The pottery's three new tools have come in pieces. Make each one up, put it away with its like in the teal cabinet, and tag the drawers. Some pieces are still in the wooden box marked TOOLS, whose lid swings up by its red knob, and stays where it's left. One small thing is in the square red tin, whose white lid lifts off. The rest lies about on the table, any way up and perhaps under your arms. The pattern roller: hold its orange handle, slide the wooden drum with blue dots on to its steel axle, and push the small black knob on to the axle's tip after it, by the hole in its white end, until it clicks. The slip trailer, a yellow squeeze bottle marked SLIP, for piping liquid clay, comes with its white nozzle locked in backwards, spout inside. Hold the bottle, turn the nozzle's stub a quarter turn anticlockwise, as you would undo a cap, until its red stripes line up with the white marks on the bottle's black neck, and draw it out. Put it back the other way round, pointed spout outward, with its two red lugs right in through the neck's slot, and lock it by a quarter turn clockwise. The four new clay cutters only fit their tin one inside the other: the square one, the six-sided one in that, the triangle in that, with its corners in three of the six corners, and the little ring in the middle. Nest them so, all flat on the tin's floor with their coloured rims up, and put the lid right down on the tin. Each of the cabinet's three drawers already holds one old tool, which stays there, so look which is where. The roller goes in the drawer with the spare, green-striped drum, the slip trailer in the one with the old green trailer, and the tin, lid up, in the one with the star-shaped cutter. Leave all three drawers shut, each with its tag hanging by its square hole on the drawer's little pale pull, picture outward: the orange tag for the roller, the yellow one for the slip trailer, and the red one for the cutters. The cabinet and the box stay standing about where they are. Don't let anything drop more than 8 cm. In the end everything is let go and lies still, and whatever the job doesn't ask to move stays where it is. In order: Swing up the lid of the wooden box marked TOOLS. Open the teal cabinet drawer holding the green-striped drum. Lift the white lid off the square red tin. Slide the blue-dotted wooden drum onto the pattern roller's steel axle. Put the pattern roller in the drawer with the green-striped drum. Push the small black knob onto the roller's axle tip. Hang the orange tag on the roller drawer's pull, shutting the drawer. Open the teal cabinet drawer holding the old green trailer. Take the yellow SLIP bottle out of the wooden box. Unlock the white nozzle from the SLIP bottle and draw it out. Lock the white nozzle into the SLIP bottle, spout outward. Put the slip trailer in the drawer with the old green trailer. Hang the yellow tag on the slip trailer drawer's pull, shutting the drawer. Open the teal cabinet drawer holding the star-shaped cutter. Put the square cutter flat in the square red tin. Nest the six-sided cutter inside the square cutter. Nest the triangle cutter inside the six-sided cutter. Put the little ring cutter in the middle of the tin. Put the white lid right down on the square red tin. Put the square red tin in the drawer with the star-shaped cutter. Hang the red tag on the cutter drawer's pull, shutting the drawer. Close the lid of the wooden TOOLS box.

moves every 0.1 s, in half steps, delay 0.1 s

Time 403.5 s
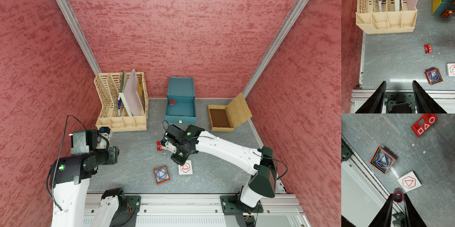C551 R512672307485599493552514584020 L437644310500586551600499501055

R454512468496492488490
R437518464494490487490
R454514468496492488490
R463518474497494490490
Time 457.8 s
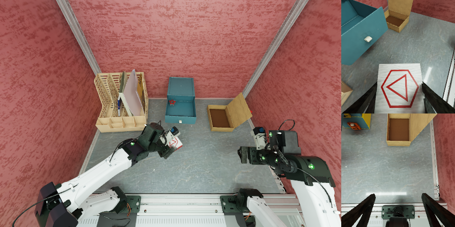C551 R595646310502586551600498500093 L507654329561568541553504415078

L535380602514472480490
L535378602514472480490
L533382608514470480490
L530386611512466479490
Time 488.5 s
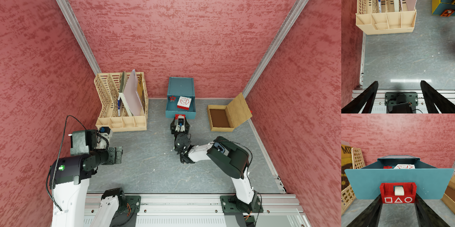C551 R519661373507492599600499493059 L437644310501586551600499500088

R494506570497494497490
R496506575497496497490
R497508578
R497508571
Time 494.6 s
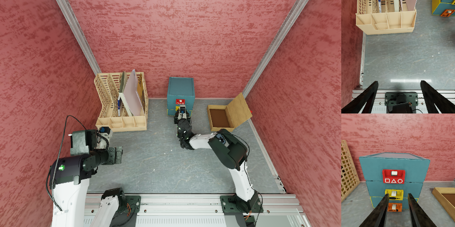C551 R525663391506498600599492493032 L437644310501586551600499500088

R585476489480498480473
R580486485476496483495
R577500481473494481500
R579504482470494483500
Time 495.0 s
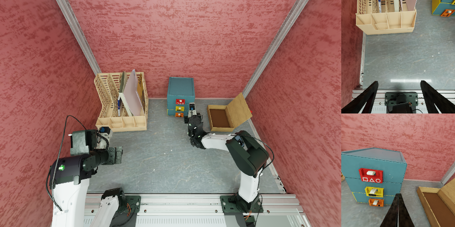C551 R541659389508508599598482493000 L437644310501586551600499500088

R582502481469494485500
R580500478470494489500
R579502476470494489500
R577504475469494493500
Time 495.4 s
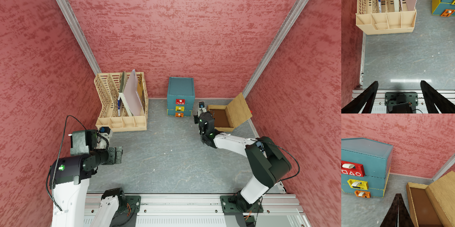C551 R555656386510519598597475496000 L437644310501586551600499500088

R578506473466494494500
R576506472468494495500
R577506471467494497500
R577506471467494498500
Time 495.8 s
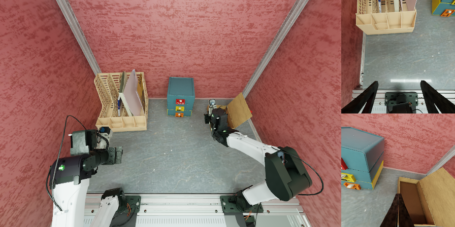C551 R570654383511531594596472499000 L437644310501586551600499500088

R574504472468494501500
R572492473468494505500
R569480474471494509500
R567474475475494510500
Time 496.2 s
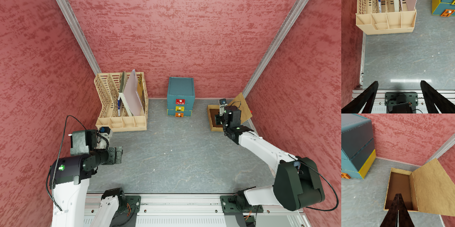C551 R584655379512546588596472502000 L437644310501586551600499500088

R567476473474494512500
R567478473476494514500
R565478475476494514500
R565476475479496518500
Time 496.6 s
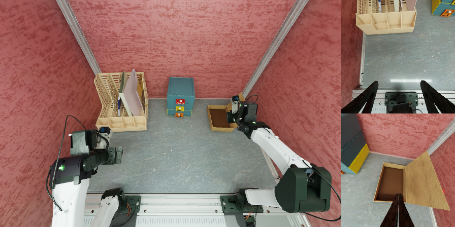C551 R599652376511557582597477502000 L437644310501586551600499500088

R564476477480494518500
R563482478482496519500
R566496484482496519500
R564510489482498521500
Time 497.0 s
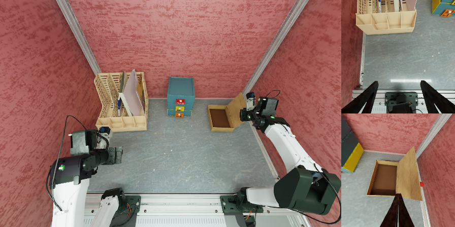C551 R613646373510563577599484500000 L437644310501586551600499500088

R560514492484498520500
R547510494489498517500
R536506496493498514500
R529502498496498511500
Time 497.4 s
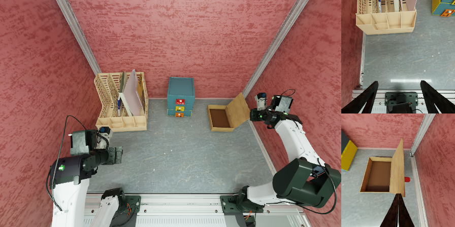C551 R624648371508569572600491497000 L437644310501586551600499500088

R525502501498498510500
R523502502498500510500
R518502502499500508500
R515498506499498508500
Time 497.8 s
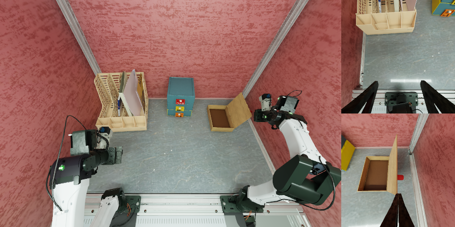C551 R629649370507570571600495496000 L437644310501586551600499500088

R515498506500498506500
R517498506500500506500
R516498504500500506500
R511498504500500506500
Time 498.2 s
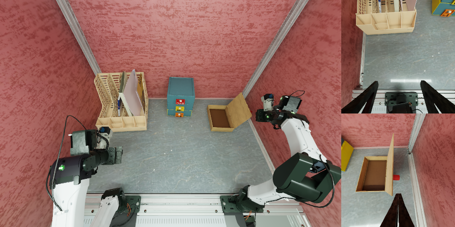C551 R632650370507571570600496495000 L437644310501586551600499500088

R507496505
R502496505
R500496506501496504500
R502496505
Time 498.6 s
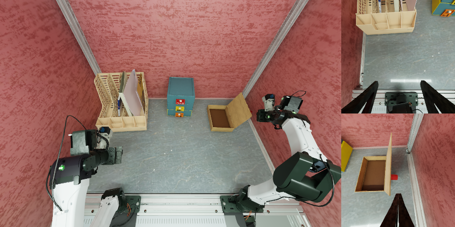C551 R633650370506571570600497494000 L437644310501586551600499500087

R501498504
hold
hold
hold
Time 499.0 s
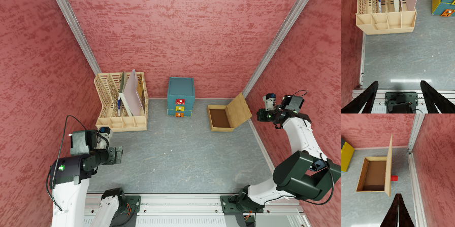C551 R633650371504571570600498495000 L437644310501586551600499500087

hold
hold
R507516515505500498500
R514532531508500496500
R513558535505502498500
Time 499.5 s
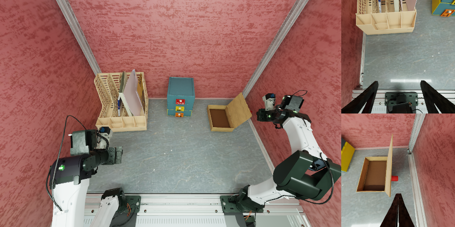C551 R633650372504570571600498496000 L437644310501586551600499500087

R507582528500504500500
R476558514497506501500
R451524506497508501500
R429488508503508499500
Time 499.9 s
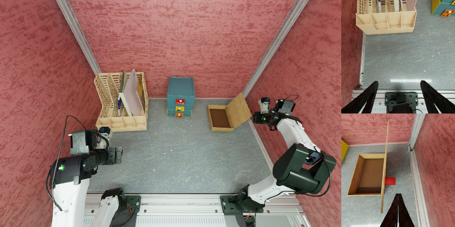C551 R633661374503572569600500496000 L437644310501586551600499500087

R424472504505510498500
R422472499507510498500
R422478499507510498500
R422492499507510498500
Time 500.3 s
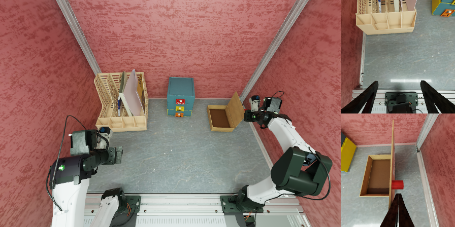C551 R619659376503572569600499496000 L437644310501586551600499500087

R425498502507510498500
R427504503509512499500
R430508504511512500500
R432516505513512500500
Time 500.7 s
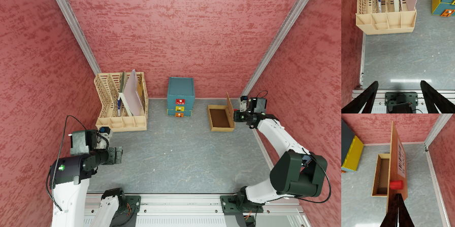C551 R605661377503573569600499497000 L437644310501586551600499500087

R435518508513510498500
R442526508515510499500
R445532512515510501500
R453546511513510500500
